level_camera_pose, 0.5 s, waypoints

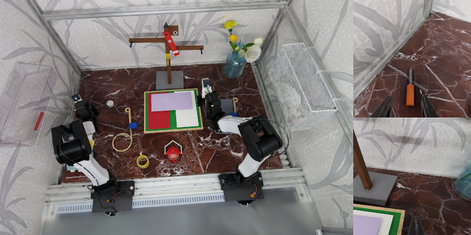R 131 834 591, -13 25 96, 98 -8 16, 0. L -506 922 527, -50 52 69, 81 0 58, 37. Camera 987, -1 89 45, 100 1 0
R533709398487525596598492516000 L374731382450552569581500558037

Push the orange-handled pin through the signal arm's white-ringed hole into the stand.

R497684415474495596597499526000 L374732382451554568582500558036
